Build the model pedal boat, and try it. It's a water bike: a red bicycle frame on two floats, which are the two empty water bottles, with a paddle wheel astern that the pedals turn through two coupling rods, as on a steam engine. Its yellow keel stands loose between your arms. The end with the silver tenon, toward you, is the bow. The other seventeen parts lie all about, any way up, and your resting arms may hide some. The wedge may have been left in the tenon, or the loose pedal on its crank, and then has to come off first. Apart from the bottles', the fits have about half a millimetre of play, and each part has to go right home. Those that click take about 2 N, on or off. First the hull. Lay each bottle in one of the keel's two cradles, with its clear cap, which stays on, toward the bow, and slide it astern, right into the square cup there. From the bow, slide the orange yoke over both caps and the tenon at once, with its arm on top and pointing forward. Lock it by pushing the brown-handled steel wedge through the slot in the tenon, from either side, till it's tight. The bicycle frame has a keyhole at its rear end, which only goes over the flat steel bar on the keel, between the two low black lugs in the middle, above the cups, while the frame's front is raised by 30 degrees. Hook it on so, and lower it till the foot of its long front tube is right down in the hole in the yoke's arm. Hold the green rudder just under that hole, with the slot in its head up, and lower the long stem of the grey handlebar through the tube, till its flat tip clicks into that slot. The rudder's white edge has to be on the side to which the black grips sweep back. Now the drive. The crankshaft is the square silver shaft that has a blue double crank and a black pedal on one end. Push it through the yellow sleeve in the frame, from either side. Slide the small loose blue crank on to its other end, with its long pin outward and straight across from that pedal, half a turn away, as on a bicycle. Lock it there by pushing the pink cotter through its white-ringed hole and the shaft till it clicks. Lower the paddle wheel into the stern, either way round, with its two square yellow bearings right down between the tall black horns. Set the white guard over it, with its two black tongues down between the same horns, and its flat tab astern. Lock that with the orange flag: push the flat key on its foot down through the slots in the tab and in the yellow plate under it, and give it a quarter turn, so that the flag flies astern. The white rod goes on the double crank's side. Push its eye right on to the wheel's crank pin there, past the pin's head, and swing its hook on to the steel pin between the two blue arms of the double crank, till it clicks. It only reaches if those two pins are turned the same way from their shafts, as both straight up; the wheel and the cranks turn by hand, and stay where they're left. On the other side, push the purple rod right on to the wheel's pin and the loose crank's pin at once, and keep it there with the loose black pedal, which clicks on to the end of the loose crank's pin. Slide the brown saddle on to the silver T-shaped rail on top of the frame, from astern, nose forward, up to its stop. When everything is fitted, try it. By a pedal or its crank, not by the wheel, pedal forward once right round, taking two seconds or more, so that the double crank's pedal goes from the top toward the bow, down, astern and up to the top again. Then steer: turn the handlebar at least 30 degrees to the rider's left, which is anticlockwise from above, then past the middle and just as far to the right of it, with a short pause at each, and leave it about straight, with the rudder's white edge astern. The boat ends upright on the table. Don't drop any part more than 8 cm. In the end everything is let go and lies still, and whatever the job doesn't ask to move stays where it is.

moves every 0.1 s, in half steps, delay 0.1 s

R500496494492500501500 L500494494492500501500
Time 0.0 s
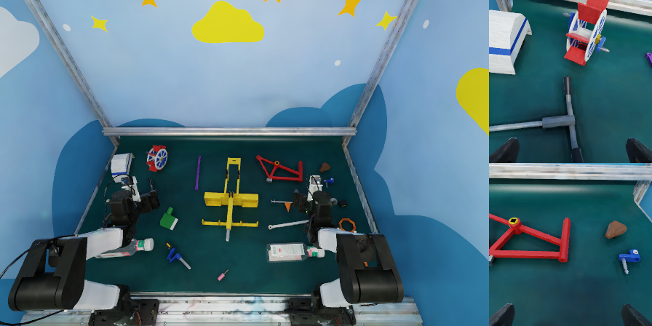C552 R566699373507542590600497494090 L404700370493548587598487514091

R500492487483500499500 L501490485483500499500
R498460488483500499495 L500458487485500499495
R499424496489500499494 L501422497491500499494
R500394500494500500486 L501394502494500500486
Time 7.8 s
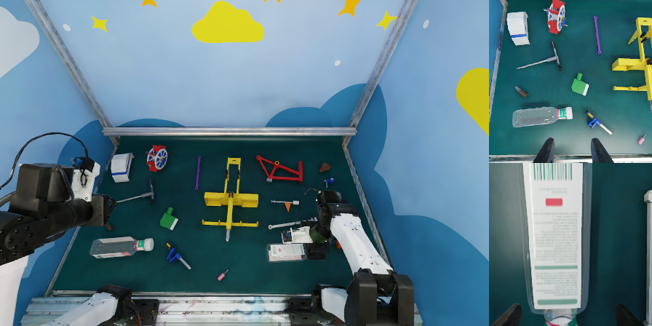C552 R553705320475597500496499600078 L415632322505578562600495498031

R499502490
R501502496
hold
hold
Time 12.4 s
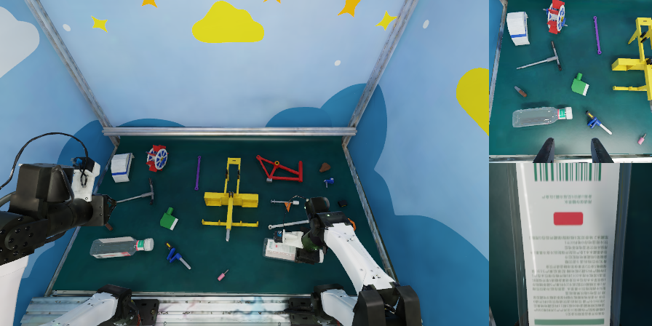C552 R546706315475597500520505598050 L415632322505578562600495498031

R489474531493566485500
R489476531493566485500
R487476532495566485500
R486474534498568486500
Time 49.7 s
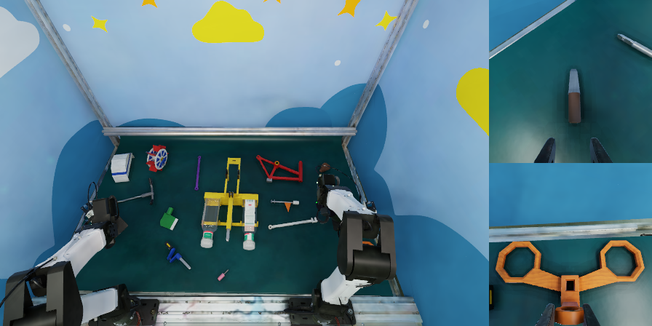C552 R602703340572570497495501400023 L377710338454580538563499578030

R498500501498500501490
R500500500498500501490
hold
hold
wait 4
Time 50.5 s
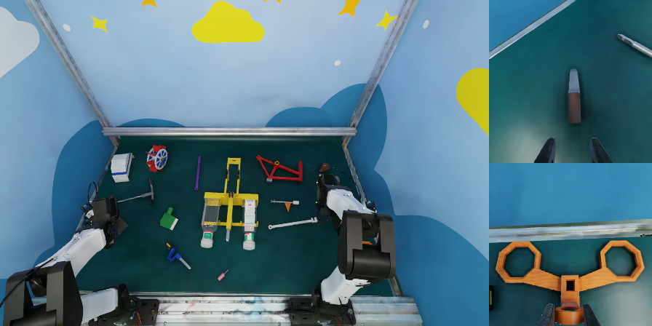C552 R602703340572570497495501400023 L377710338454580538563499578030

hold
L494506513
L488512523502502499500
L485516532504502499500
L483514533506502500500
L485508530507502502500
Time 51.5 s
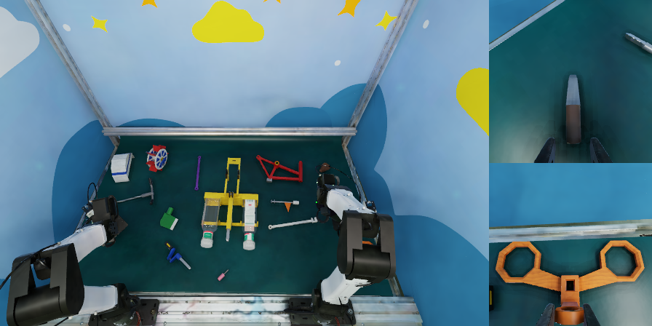C552 R602703340572570497495501400023 L375714340455581537562498578030

L489514512499502503500
L490512508
L494506508
L495500510
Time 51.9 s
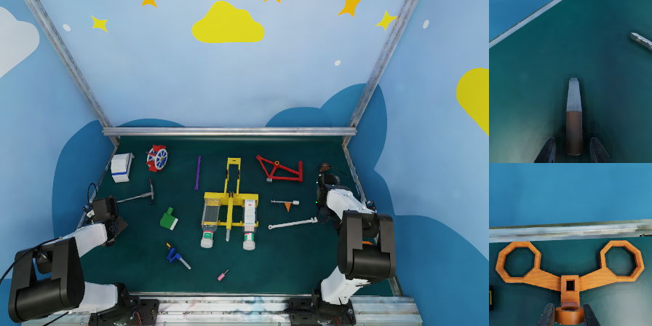C552 R602703340572570497495501400023 L374716341455581537562499578030

L495500510
L496500508
L496500508
L496500508
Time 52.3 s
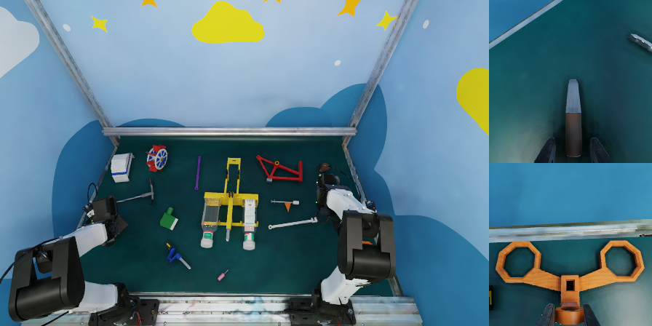C552 R602703340572570497495501400023 L374716341455581537562499578030

L496500506
L497498503
L499498503
L499496503
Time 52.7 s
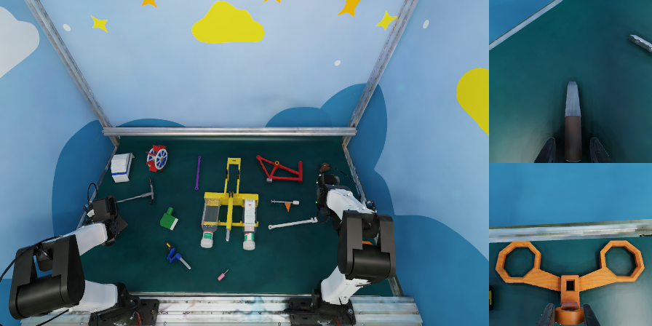C552 R602703340572570497495501400023 L373717342455581537563500578030

L501498502
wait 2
L501498502500500500477
L501498502502500499477
L501498502502500499490
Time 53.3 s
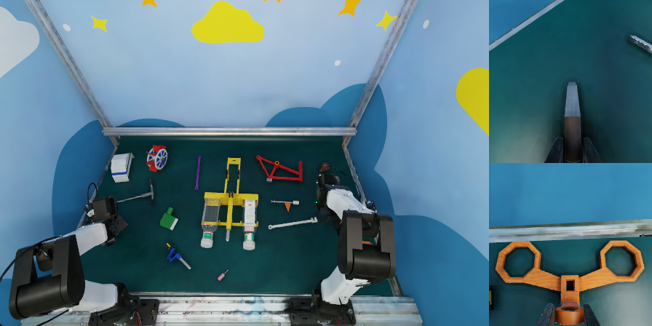C552 R602703340572570497495501400023 L373717342455581537563499578015

L501498502500500500495
L501498502500500500495
L499498503500500500495
hold
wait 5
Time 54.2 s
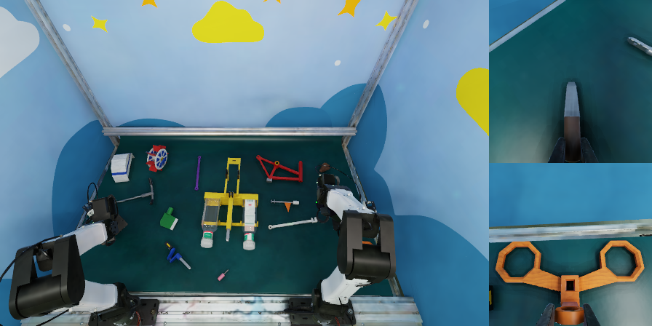C552 R602703340572570497495501400023 L373716342455581538563499578013

hold
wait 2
R493476492492496501490 L515490493498498492490
R488452483483494499490 L526478489495498485490
R474440492479484499490 L552470504501500477490
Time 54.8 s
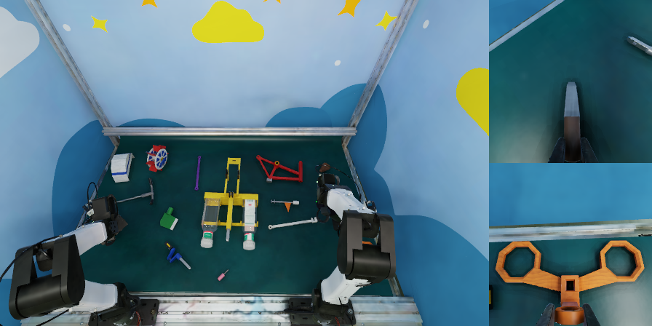C552 R602703339571570495495498400023 L373716342456582537563499578013

R463436504480476496490 L571466517507502470490
R470448512487478494490 L565482512507502475490
R470454516489476493490 L570486507503502472490
R468456517489474491490 L576484507503500470490
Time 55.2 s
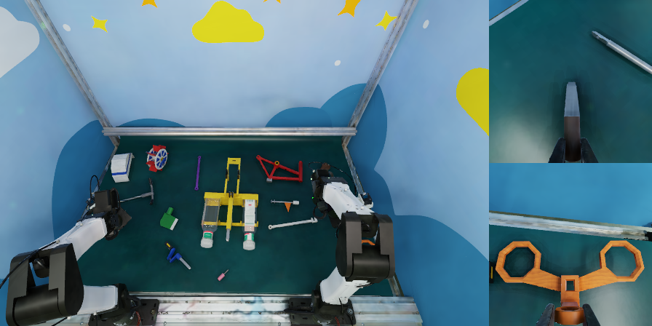C552 R596697339570571493505486401023 L381711345466585540564490576013

R465456522491472490490 L580476514507502468490
R462454525491470490490 L587470514508502468490
R466454524490470489490 L588472505505502465490
R464454524489468487490 L593470501503502463490
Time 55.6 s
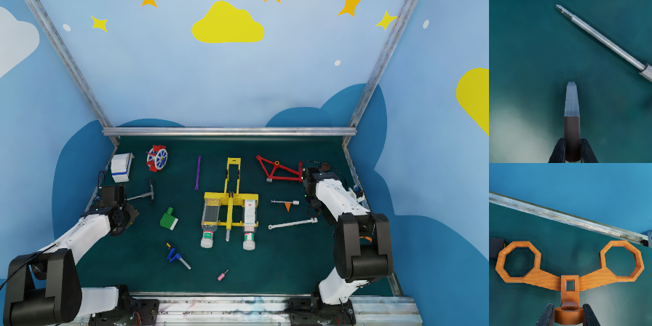C552 R589693341570571497519477404023 L393708348479588543564480574013

R462454525491466486490 L594468499501502464490
R461454523491466486490 L597468494498502463490
R463454523493466485490 L595470488496502463490
R462450525497466484490 L594472480495500464490
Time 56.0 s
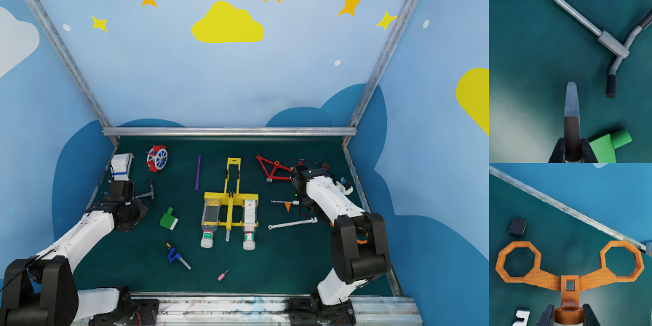C552 R581689343570571503535470411023 L407703349495590544563469571013

R461448523499464484490 L595472475492500463490
R462444525501464483490 L596472471492500463490
R461440523505462482490 L593470468488500464490
R461434523507462483490 L593470461486502464490
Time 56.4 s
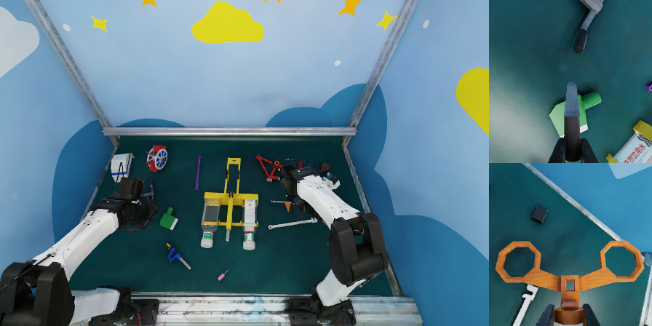C552 R573686345570571511549463421023 L421699347511590541559461570013

R461432521510462484490 L590472460486502464490
R461430521512462486490 L588474453484502465490
R458432520514462485490 L588476446480500464490
R459432517515464487490 L584476447479500467490
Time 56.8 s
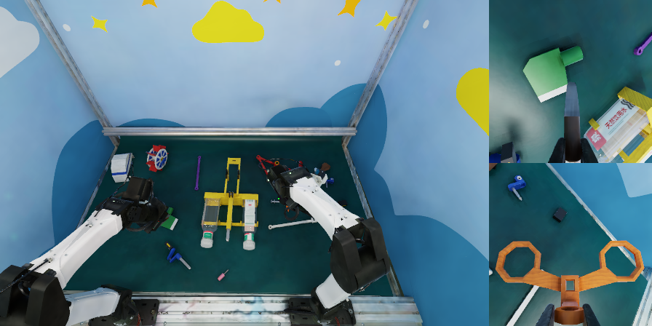C552 R565681346568570523563460433023 L434696342526590536555456571013

R459432517517462486490 L582474442477502468490
R459430516517462488490 L580476436475502468490
R460432513517464488490 L574476436476502470490
R460432513517464488490 L572476430472502471490
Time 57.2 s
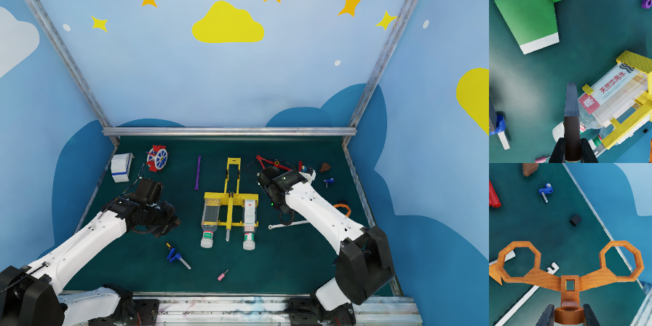C552 R557676346563569535574459447023 L446693335539588526551456574013

R459432511515462489490 L569474427470502472490
R465436509515464489490 L565476428470502474490
R462432506515460487490 L561474423469504476490
R459430505513458487490 L560472419470506478490
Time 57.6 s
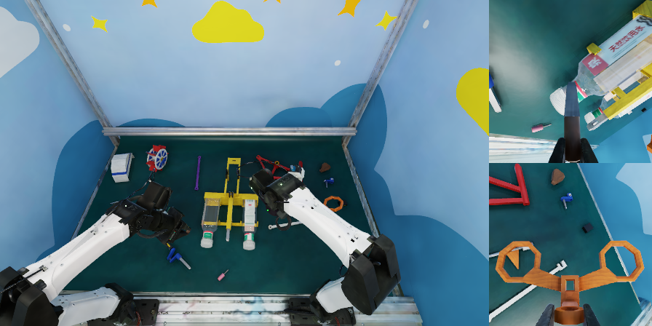C552 R550671345556569546582457463023 L456690327549586515549459577013

R467438509515466489490 L546476435475506483490
R466436505513464489490 L528482457484504489490
R465436501511460488490 L512488477492500494490
R456432495510452486490 L506490485494500496490
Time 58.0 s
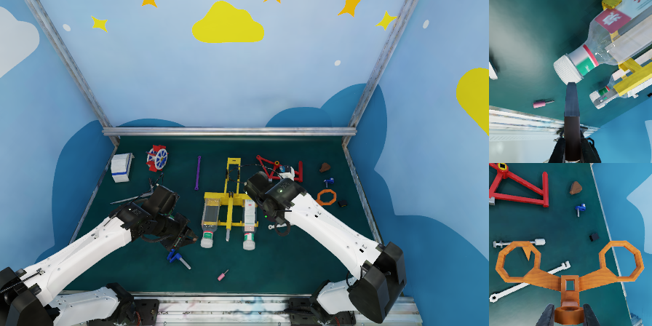C552 R544666343549568554586453482023 L462688320555584506549463579013

R456432493511450488490 L504492486495500497490
R457434491510450486490 L504492486
R460434492510450484490 L504492486
R461434492510450484490 L504494486
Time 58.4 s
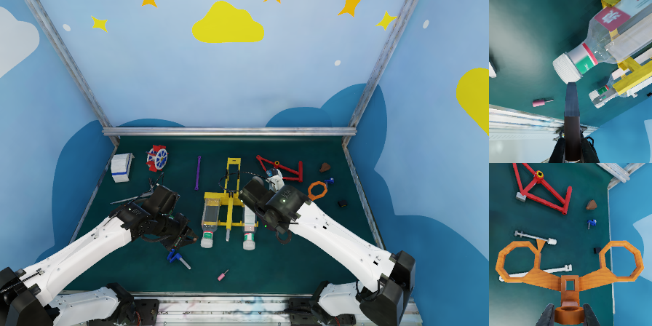C552 R538660339538568563584447507023 L462687320555584506549463579013

R463436491510452484490 L503494489
R473446496511466490490 L502494493
R476450497512468492490 L503496495
R478454497511472494490
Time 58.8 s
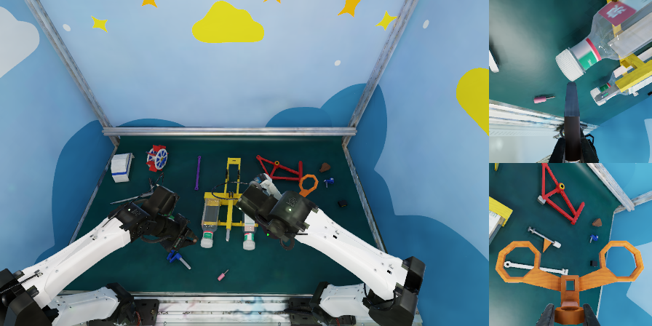C552 R533655336529567568575440528023 L462687318555583504548464580013

R475452495511470496490
R479456500513478500490
R481460500513482502490
R481462500513482502490
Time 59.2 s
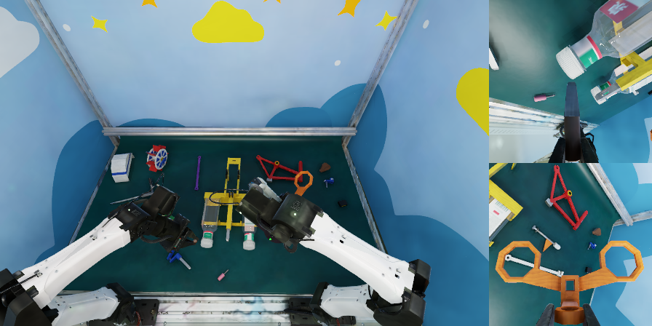C552 R531653334524567571566436539023 L463687318556583504548464580013

R479460499514482504490
R479458499514480504490
R479456499514480504490
R482462502513486506490
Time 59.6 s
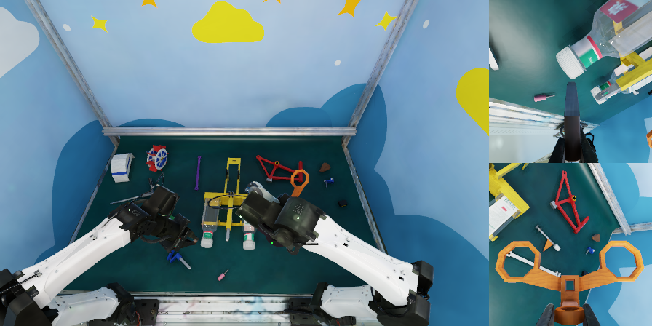C552 R530652333520566572559433545023 L463687318556583504548464580013

R485464507514492510490
R488468508514498512490
R488470508514500512490
R488470508515500514490
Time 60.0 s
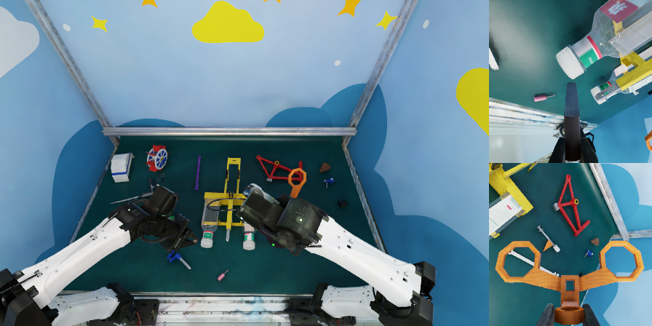C552 R529651332518567572555432549023 L463687318556583504548464580013

R487470511515500514490
R489472510515500514490
R491476511512502511490
R494484508508502506490
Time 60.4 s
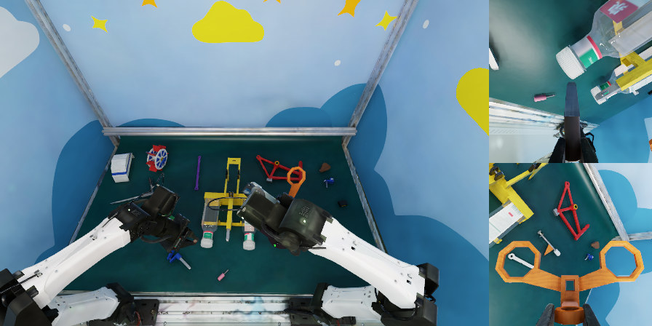C552 R528649332514565575558434547023 L463687318556583504548464580013

R498490507507502502490
R499498504
hold
R502504499
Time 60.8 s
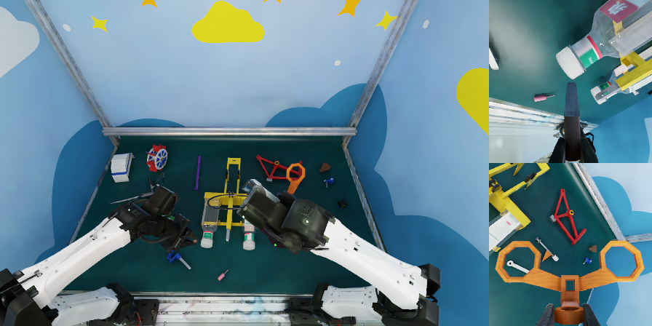C552 R527646333513563577560433544023 L463687318556583504548464580013

R502506499
R502506499
R502506499
R502506499
R502506499
R502506499
R502506499
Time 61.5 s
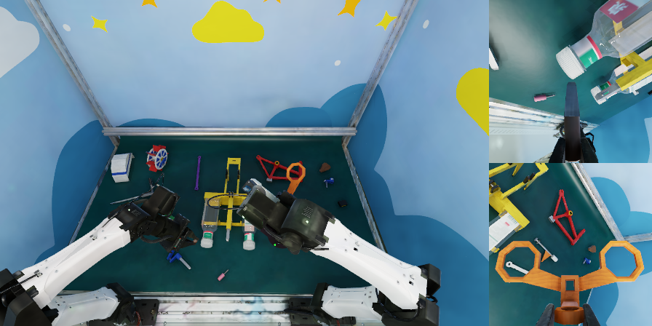C552 R527646333513562577560433544023 L463687318556583504548464580013

R502504499
hold
hold
R492494490498486492490
R485488480497472484490
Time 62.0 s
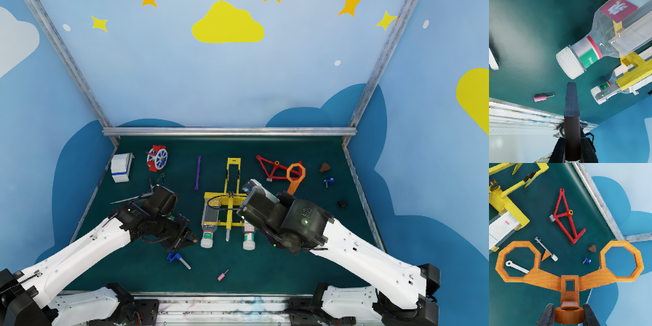C552 R527647333513562577559433544023 L463687318556583504548464580013

R478482471497460478490
R477478468496454476490
R477478468498452473490
R475480468498450473490
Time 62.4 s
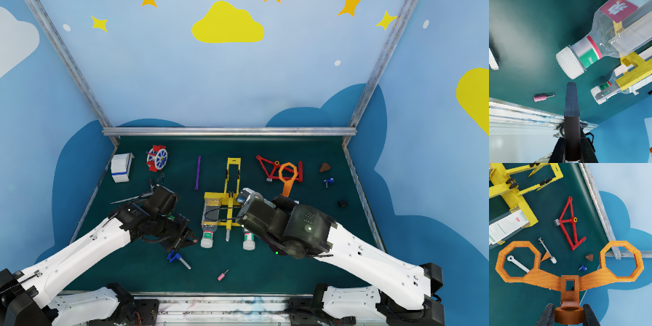C552 R524646330506562578543428554023 L463687318556583504548464580013

R472484467498450473490
R472488467498450473490
R468496466497450472490
R465502465497452472490
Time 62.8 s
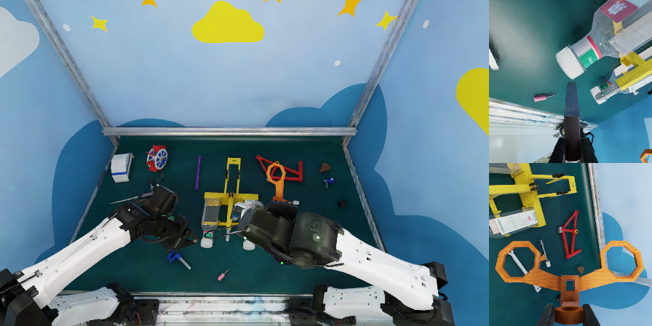C552 R521644325496561579519423561023 L463687318556583504548464580013

R464510466496452470490
R464516466496454470490
R463526464498454467490
R460532462497454465490
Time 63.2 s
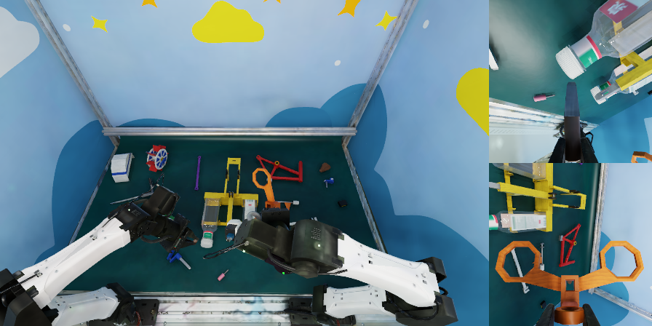C552 R516645321489562577493422562023 L463687318556583504548464580013

R460538462497456465490
R463544464496458463490
R463554464496460461490
R463562464497462459490
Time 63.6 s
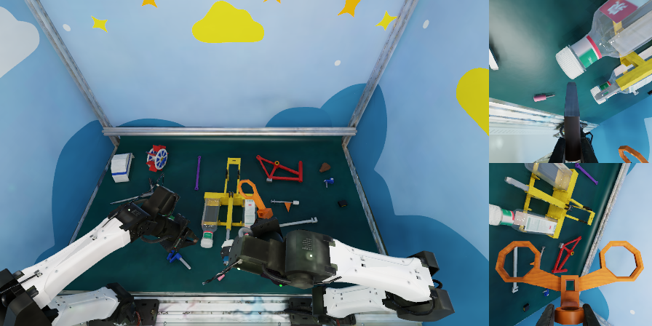C552 R511650316484564575467425557023 L463687318556583504548464580013

R465568463498464456490
R469574462498464456490
R473576462500466454490
R477574463500466454490
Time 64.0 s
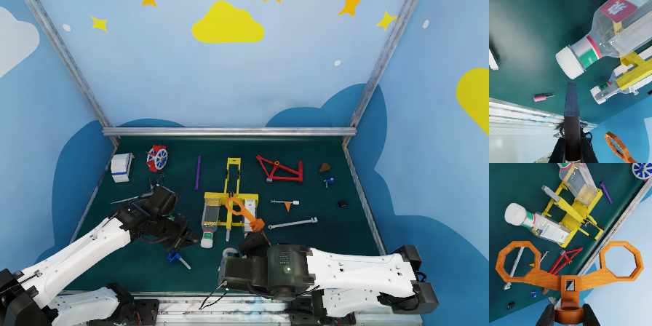C552 R506660310486567573442435549023 L463687318556583504548464580013

R480572464502466453490
R483572466502466453490
R485570467502466453490
R486570469501466451490
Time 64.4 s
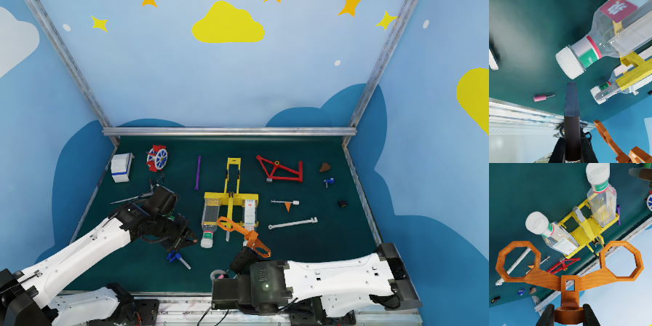C552 R503671305489569571422449537023 L463687318556583504548464580013

R486568471501468451490
R484568471500468449490
R474568477500468448490
R462568481497466446490
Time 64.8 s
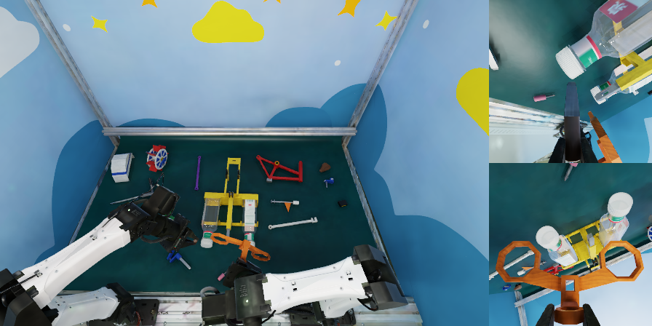C552 R499681301493570572409467524023 L463687318556583504548464580013

R473548488495474459490
R468536492493480466490
R463526497494484475490
R460528498494486475490
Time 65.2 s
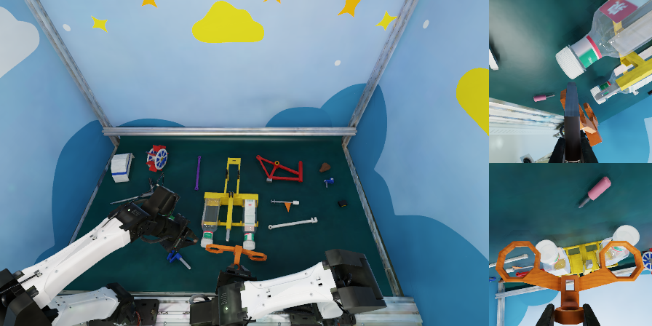C552 R494690300498570572402484512023 L463687318556583504548464580013

R468528500492488475490
R478522505493490479490
R485516507494494483490
R490516508495496485490
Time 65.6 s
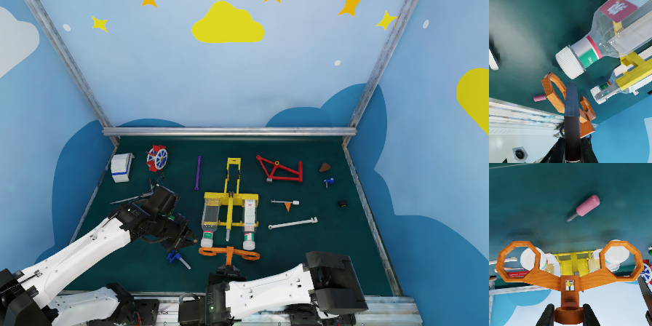C552 R488694301500570571401492508023 L463687318556583504548464580013

R492514507495496485490
R492514507496496487490
R492512509496496487490
R492512509496496487490
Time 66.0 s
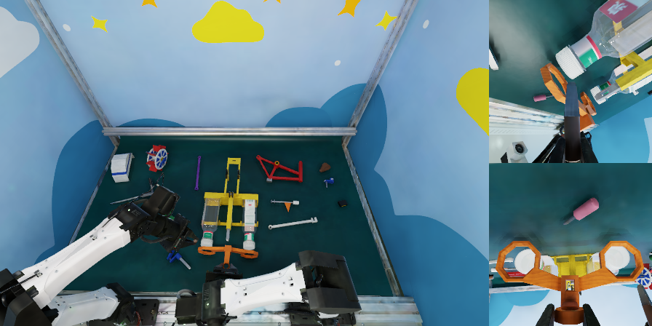C552 R487696303502570571400495507023 L463687318556583504548464580013

R495508504496498489490
R498506501494498489490
R501502497495498491490
R501502497495498491490
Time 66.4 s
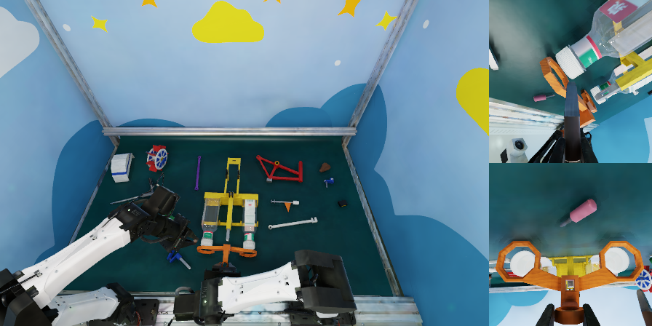C552 R486697304502570571400496507023 L463687318556583504548464580013

R503502497495498491490
R503502497495498491490
R506504498495498491490
R508504498497498490490
